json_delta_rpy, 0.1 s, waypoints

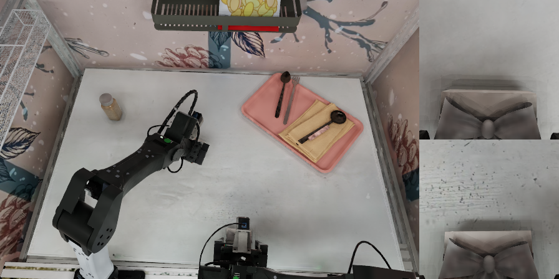R 114 -60 52, 58 -4 -81, -5 -100 2, 91. L 418 97 41, 44 -19 -88, -40 -92 0, 91. Camera 34 15 882, 44 2 -90, 3 -100 -1

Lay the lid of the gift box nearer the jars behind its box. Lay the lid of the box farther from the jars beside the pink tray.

{"right": {"position": {"x": 1.8, "y": 0.0, "z": -20.7}, "rotation": {"roll": 0.8, "pitch": -0.5, "yaw": -0.4}}, "left": {"position": {"x": -3.9, "y": 1.8, "z": -16.2}, "rotation": {"roll": 0.4, "pitch": 0.1, "yaw": -0.5}}}
